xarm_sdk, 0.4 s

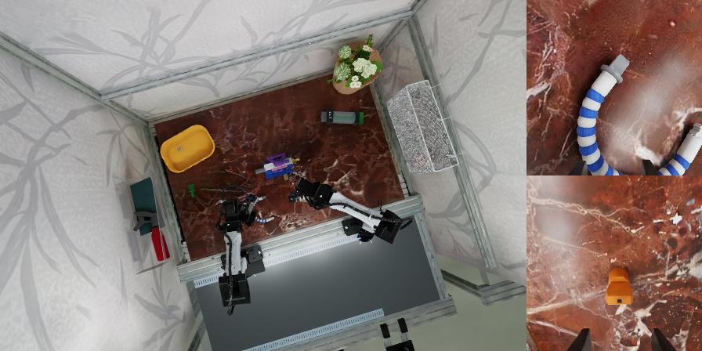R 206 -91 98, 1 1 -100, 100 -8 1, 42. L 206 191 47, 12 -52 -85, -72 -64 29, 35. Camera 285 116 1378, 5 -1 -100, -27 -96 0
right.set_servo_cartesian([206.2, -90.8, 98.2, 179.5, -0.7, 85.4])
right.set_gripper_position(382)
left.set_servo_cartesian([206.4, 190.9, 46.6, 161.3, -26.8, -39.7])
left.set_gripper_position(322)

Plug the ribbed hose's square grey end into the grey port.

right.set_servo_cartesian([206.2, -90.8, 98.2, 179.4, -0.7, 85.4])
right.set_gripper_position(390)
left.set_servo_cartesian([230.6, 182.2, 56.3, 171.7, -38.7, -66.6])
left.set_gripper_position(335)
